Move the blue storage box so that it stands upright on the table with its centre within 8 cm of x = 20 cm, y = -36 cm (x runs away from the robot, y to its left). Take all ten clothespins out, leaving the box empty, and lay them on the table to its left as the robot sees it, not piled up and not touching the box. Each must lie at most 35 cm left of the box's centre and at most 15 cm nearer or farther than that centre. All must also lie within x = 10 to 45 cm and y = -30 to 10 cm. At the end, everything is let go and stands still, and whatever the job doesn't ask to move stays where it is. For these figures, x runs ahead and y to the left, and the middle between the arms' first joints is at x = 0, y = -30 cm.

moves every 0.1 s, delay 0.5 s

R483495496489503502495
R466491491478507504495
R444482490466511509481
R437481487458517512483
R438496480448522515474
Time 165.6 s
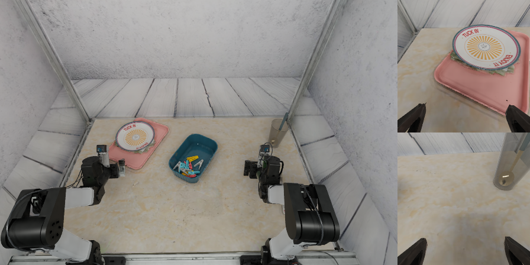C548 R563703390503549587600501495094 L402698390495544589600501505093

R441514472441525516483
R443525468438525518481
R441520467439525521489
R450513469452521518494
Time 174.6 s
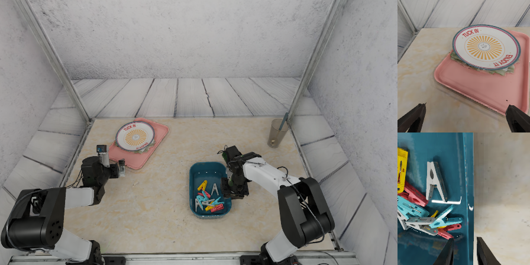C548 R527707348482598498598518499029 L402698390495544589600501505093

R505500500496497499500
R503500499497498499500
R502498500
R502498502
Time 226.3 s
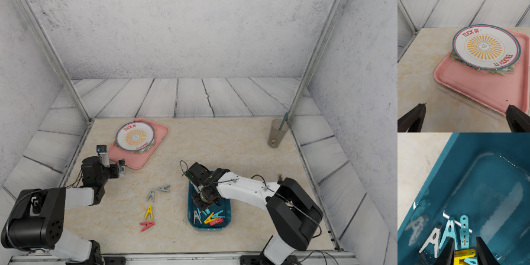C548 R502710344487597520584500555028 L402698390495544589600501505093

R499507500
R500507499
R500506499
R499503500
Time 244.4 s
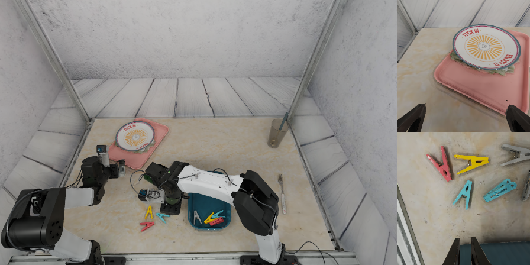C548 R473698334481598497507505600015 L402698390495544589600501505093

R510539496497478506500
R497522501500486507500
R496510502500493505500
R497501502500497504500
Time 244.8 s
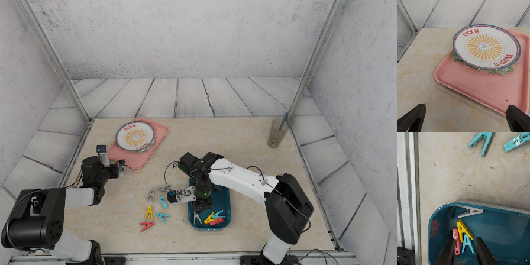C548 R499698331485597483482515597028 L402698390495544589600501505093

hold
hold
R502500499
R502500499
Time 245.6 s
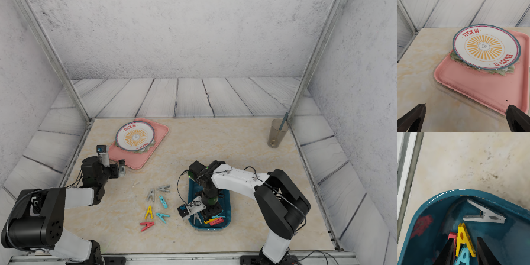C548 R504710330485596476459517590029 L402698390495544589600501505093

R502500498
R502500499
hold
hold
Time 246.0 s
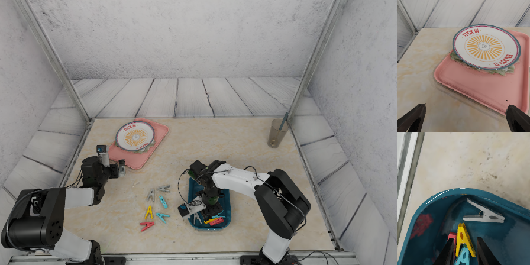C548 R504710330484596475460517590029 L402698390495544589600501505093

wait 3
R502505499
R503511498
R502515498
R498514501
R495512504503499502500
R494512504502499502500
R495509503
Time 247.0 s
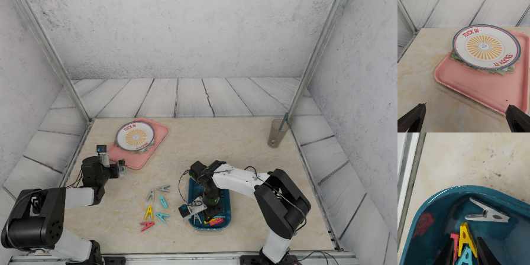C548 R505711329485595474460519590029 L402698390495544589600501505093

R495506502
R496503502
R496503502
R496503501
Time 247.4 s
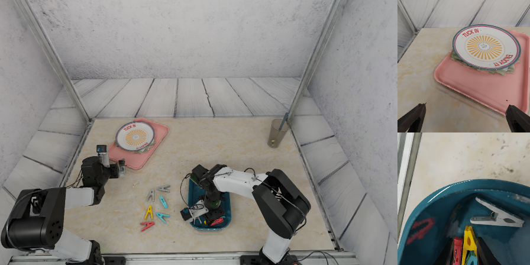C548 R506715328486595473460519590029 L402698390495544589600501505093

R497503501
R497502501
R498502500
hold
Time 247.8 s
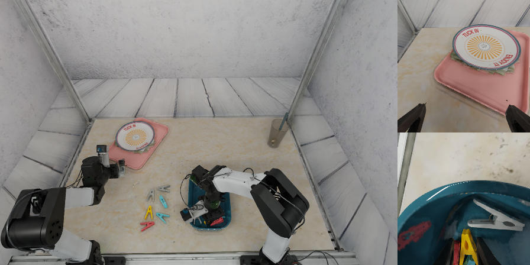C548 R506716328485595474460518590029 L402698390495544589600501505093

hold
hold
hold
hold
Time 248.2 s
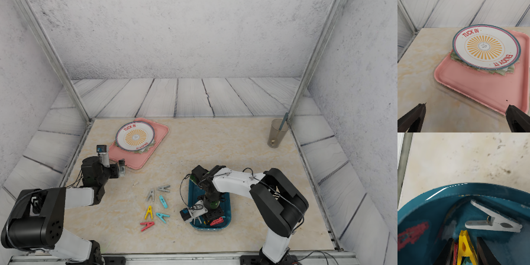C548 R505716329485595474460518590029 L402698390495544589600501505093

R500500499500500500471
R500500499500500500471
R500500500500500500487
R500500500500500500487
R500500500500500500487
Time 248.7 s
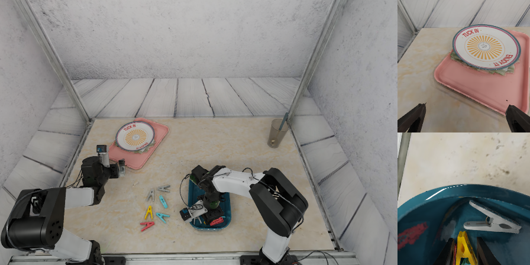C548 R505717329484595475460517590029 L402698390495544589600501505093

R502490502
R503481504
R506462508
R506444512
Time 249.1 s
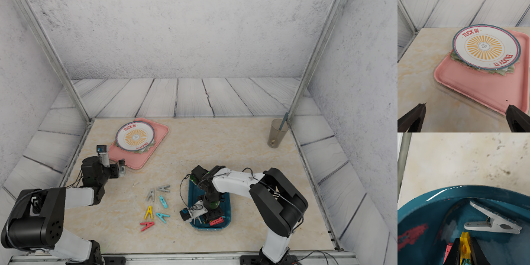C548 R505717329484595475460517590014 L402698390495544589600501505093

R506437512
R509440507
R511461500
R511478497498501497490
R510488497
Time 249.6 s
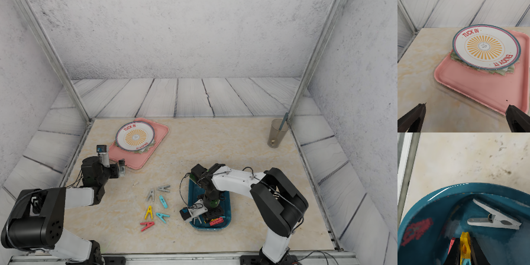C548 R505712329486595473459519589014 L402698390495544589600501505093

R507490500
R504490503
R503490504
R502491504503501501490
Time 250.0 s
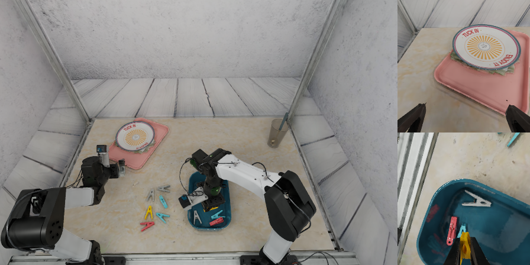C548 R505698332484595475459517590014 L402698390495544589600501505093

R502493503
R501496502
R501499502
R501501502
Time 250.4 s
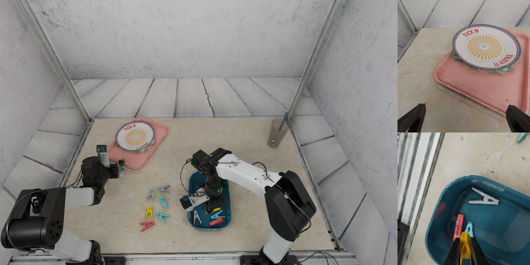C548 R507697331486595472459520589014 L402698390495544589600501505093

R501502502
R500502501
R500501501
hold
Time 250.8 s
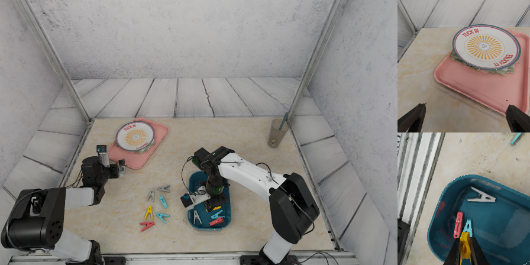C548 R507695332484595474460518590014 L402698390495544589600501505093

hold
R488495513500502500490
R477490526501505500490
R462486542502509500490
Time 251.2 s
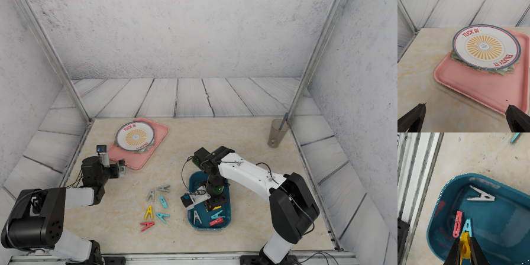C548 R507695332485596475460517590014 L402698390495544589600501505093

R457487548500512498490
R454492550499514497490
R454497550498515496490
R456509547498515495490
R456519545498515495490
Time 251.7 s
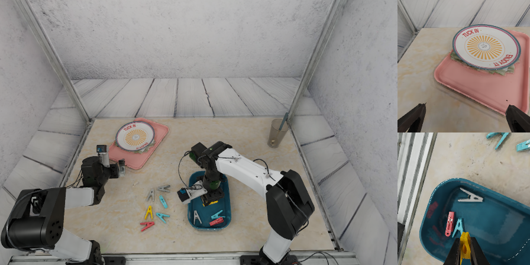C548 R502692338482596478461514591014 L402698390495544589600501505093

R461538537497515495490
R465552532497515495490
R475568520497515495490
R480577515499514496490
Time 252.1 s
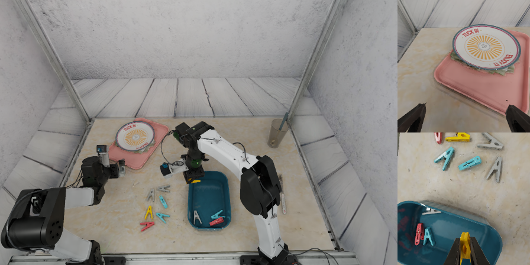C548 R486687359478596485473509596014 L402698390495544589600501505093

R487563507500510498490
R488547506502506500490
R488528506503503501490
R489517504502502501490
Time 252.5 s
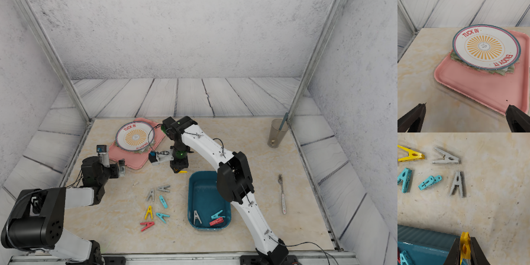C548 R473697373479597488487509599014 L402698390495544589600501505093

R492513501
R494514498
R495513497
R495513497
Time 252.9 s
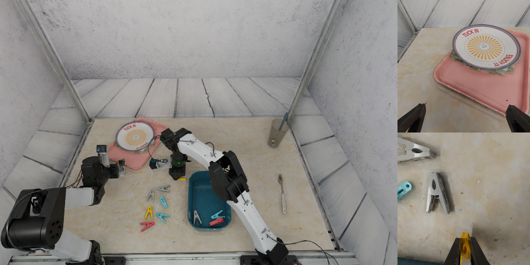C548 R472713375482598488497511599014 L402698390495544589600501505093

R496512497
R497508498
R499504499
hold
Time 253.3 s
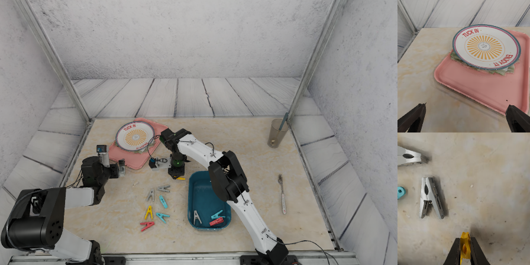C548 R471714376480598490498509600014 L402698390495544589600501505093

hold
hold
hold
R501499500500500500514
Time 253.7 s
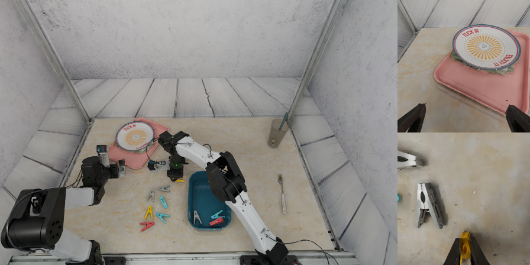C548 R469717375481598490498510599014 L402698390495544589600501505093

R501499500500500500514
R501499500500500500511
hold
hold
hold
